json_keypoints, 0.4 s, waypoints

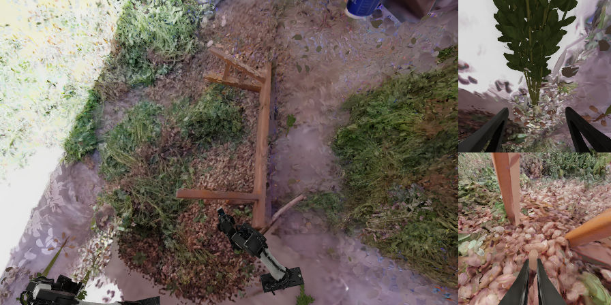R 394 -109 63, 82 27 -50, 31 -95 1, 12. L 175 706 59, 12 -8 -99, 46 89 -2, 85. Camera 70 -101 1520, 44 -8 -89, -18 -98 0
{"right": {"points": [295.8, -140.9, 123.3, 389.4, -93.9, 62.5, 399.3, -124.0, 62.9]}, "left": {"points": [160.6, 716.4, 177.7, 198.9, 753.0, 57.9, 151.1, 659.6, 60.1]}}

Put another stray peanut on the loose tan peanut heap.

{"right": {"points": [313.6, -132.4, 120.7, 411.6, -83.1, 69.8, 421.3, -111.8, 69.8]}, "left": {"points": [160.6, 716.4, 178.0, 198.8, 752.8, 58.2, 151.1, 659.7, 60.3]}}
